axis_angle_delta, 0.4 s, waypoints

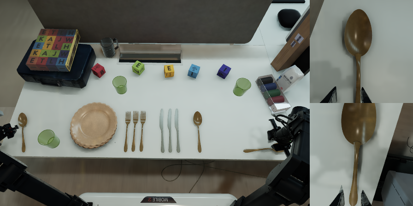R 283 -484 77, 0 -2 -100, -98 -19 1, 16. L 309 673 66, 50 0 -87, 30 -94 17, 24. Camera -2 4 958, 47 2 -88, 3 -100 -1

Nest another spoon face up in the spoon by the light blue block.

right position: -0.2 -1.2 -0.2; rotation: 0.14 -0.19 -0.97 4.6; gripper: 1.7
left position: -0.2 -0.4 0.2; rotation: -0.82 0.53 -0.21 0.8; gripper: 2.4
